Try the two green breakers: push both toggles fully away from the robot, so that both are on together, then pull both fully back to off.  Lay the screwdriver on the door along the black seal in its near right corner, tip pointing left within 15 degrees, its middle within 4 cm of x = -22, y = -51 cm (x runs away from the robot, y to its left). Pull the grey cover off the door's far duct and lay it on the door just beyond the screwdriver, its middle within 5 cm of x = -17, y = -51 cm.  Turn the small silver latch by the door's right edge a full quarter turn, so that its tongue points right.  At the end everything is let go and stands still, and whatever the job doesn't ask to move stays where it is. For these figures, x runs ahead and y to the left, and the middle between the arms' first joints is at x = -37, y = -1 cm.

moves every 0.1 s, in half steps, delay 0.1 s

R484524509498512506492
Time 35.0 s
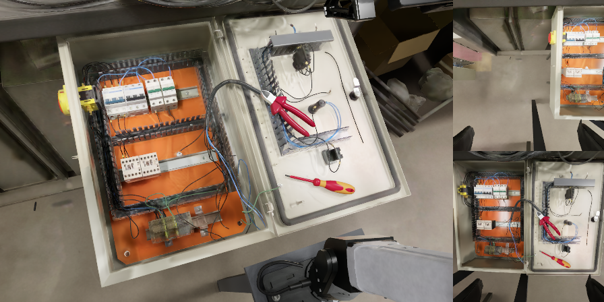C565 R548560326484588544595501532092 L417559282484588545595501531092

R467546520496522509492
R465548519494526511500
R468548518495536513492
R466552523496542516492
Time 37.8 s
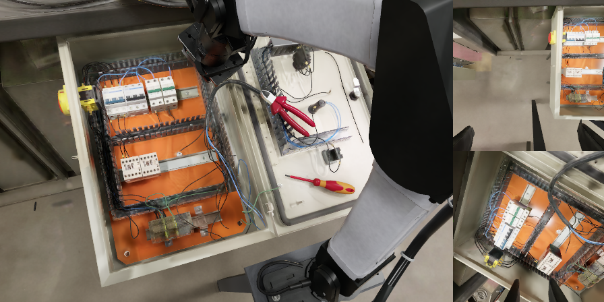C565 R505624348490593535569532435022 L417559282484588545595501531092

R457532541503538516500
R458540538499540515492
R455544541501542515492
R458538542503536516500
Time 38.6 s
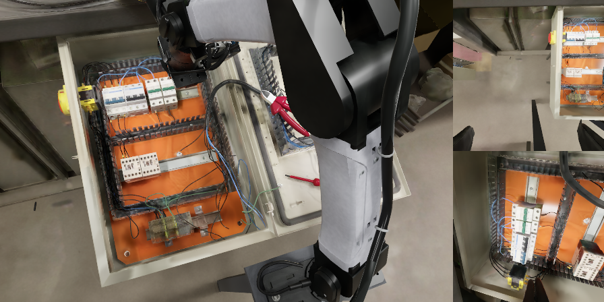C565 R493642357490594534539535415000 L417559282484588545595501531092

R466554540503518508500
R469546537504512506500
R474554535503508503500
R474558541505506504500
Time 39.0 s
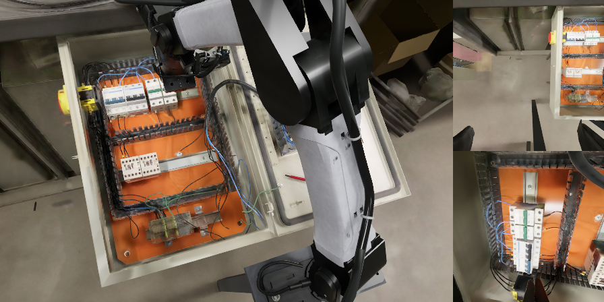C565 R489652361491594533532534412000 L417559282484588545595501531092

R477550538507504503500
R483556534504504501500
R482554536504504501500
R481552540506504502500
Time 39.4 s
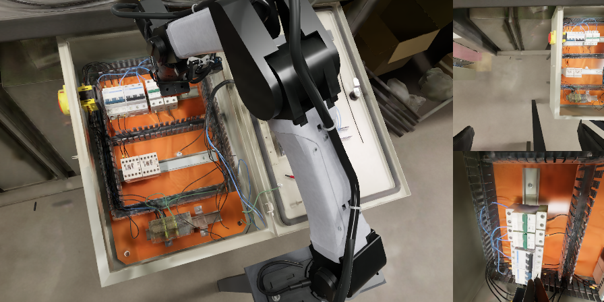C565 R486663364491594533531535411000 L417559282484588545595501531092

R487534529506504502500
R490528526506504502500
R489520530506504502500
R489522530506504502500
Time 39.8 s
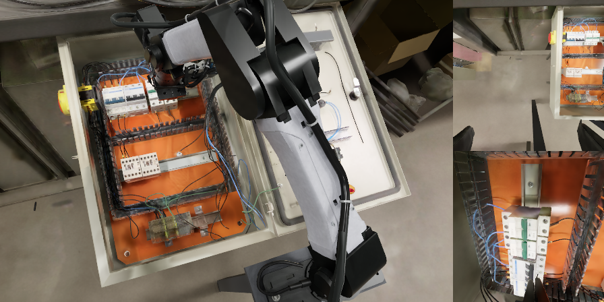C565 R484669367490594534531535412000 L417559282484588545595501531092

R491524524
R494522521
R493518523
R493516523506504502500
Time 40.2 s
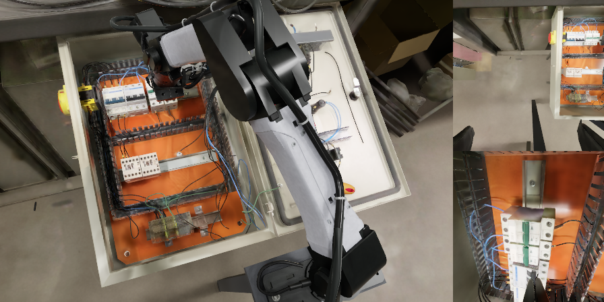C565 R483673368490594533531535411000 L417559282484588545595501531092

R495516524506502502500
R496516522
R497510520
R499504521
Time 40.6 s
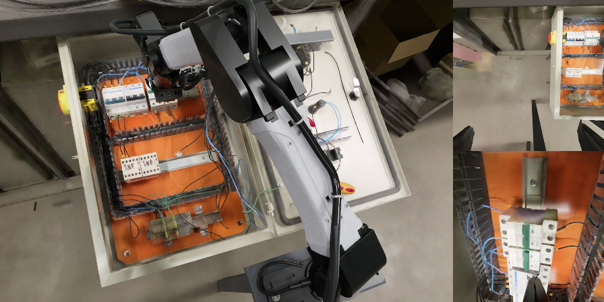C565 R483676369490594534531535412000 L417559282484588545595501531092

R499500521504504501500
R497500518
R500502517
R504504512
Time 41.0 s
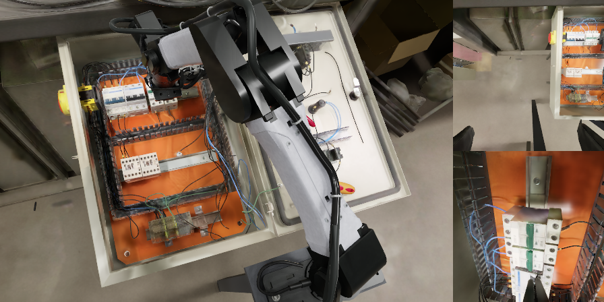C565 R482676370490593535531536412000 L417559282484588545595501531092

R505504510
R505502508
R503500508
R503498503
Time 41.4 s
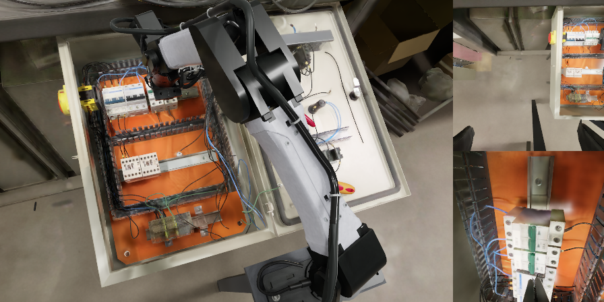C565 R482676371490593535530536412000 L417559282484588545595501531092

hold
hold
hold
R504516500
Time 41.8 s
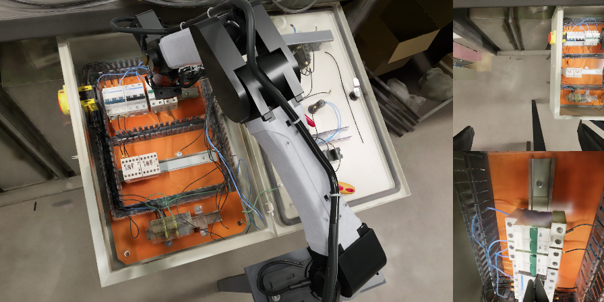C565 R482676372490593536529537412000 L417559282484588545595501531092

R509528499
R511534500
R509534499
R504528500
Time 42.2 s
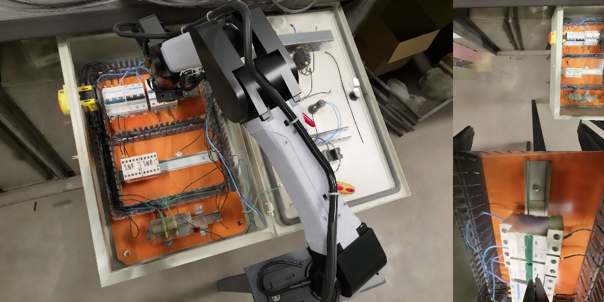C565 R483680372491593535529536411000 L417559282484588545595501531092

R499524502
R495518502
R493514506
R493512508
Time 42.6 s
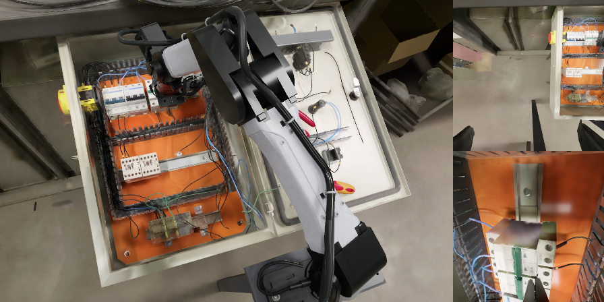C565 R484684371491594534529535411000 L417559282484588545595501531092

R492514510
R493510508
R493506506
R494500504
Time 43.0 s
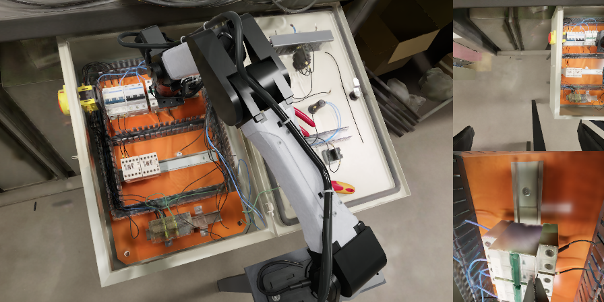C565 R484687372491593535529536411000 L417559282484588545595501531092

R494498504
R494498504
R494498504
R497498503
hold
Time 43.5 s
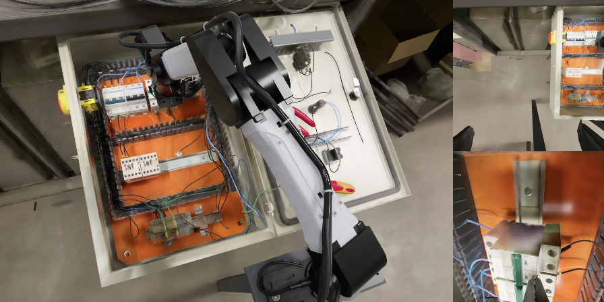C565 R484687372491593535529536411000 L417559282484588545595501531092

hold
hold
hold
R497506501
R495512502
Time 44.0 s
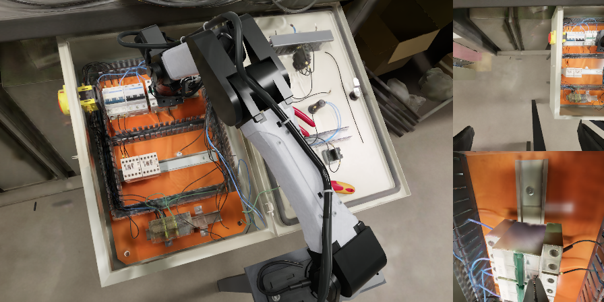C565 R483686372491593536529537412000 L417559282484588545595501531092

R493512506
R493510506
R495510509
R492506516
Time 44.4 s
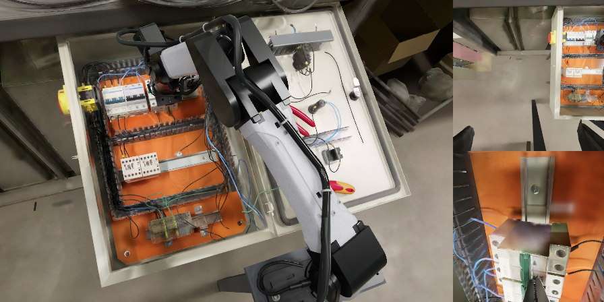C565 R482687374491593535529537412000 L417559282484588545595501531092

R492508514
R490502520
R488498527504500506500
R485496533504500506500
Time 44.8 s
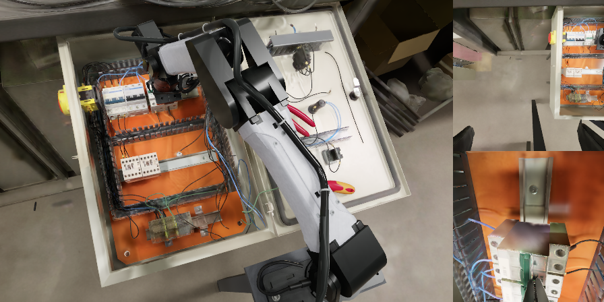C565 R482687374493594533530533411000 L417559282484588545595501531092

R483492539506500507500
R483486545509500510500
R481482551511502511500
R481482551513502511500
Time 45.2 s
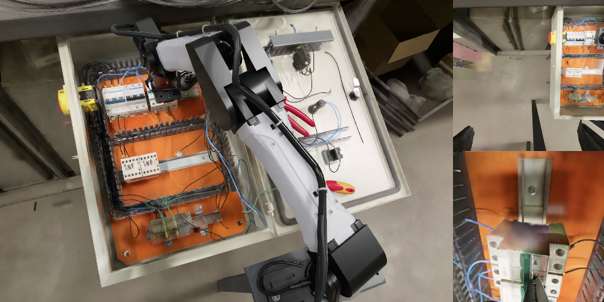C565 R482687374495596529532529410000 L417559282484588545595501531092

R480480554515502512500
R479476561515502512500
R479474562517502513500
R480470565517504513500
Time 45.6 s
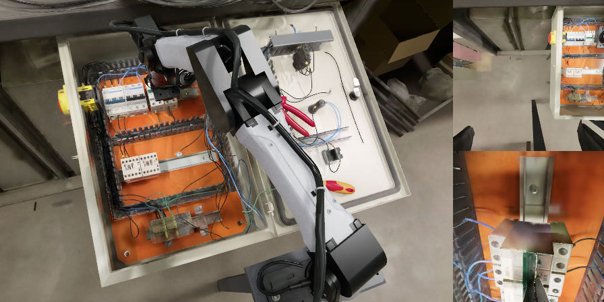C565 R482686375495596527533527410000 L417559282484588545595501531092

R480470565517504513500
R480470565518504513500
R482470564522504515500
R480470563522504515500
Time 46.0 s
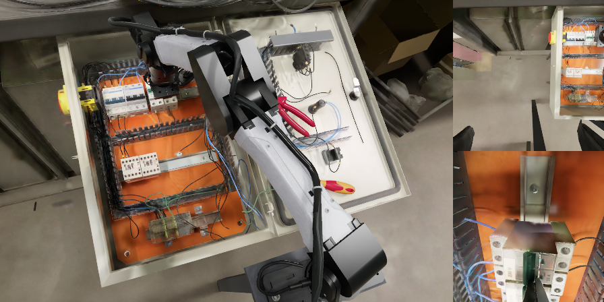C565 R481686375496597525533525409000 L417559282484588545595501531092

R482470564522504515500
R482470564522504515500
R482470564522504515500
R480470563522504515500
R480470563522504515500
R488474543518502513500
R492476527517502511500
R496478511514502509500
R499480502511502506500
